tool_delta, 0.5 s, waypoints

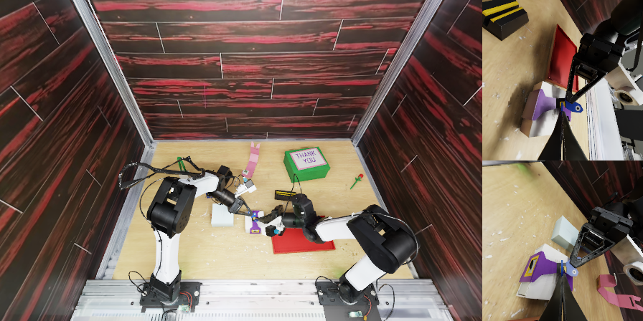R 69 815 368, -90 39 21, -14 -69 71, 2. L 26 810 392, 81 47 -36, 11 -72 -69, 2. Camera 883, -1 77 64, 100 1 0

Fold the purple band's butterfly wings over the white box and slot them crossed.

R497502499499498501498 L499499498503499501498
